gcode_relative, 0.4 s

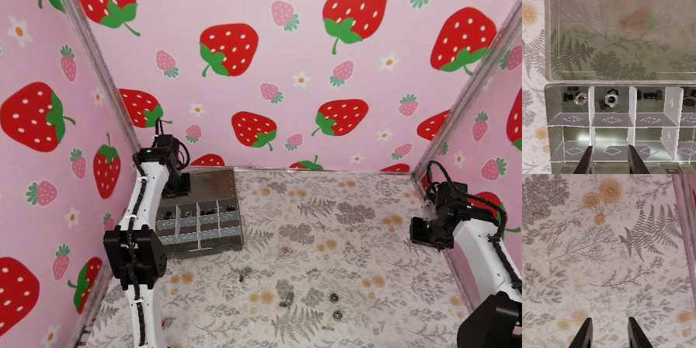R 357 -394 161, 31 -8 -95, -25 -97 0, 31. L 492 341 163, 26 5 -96, 19 -98 0, 30. Camera -55 53 890, 67 2 -75, 3 -100 0

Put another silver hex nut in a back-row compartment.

T2 G91 G1 X-52.3 Y-80.3 Z-8.0 A-0.7 B1.2 C-6.5 S46.0
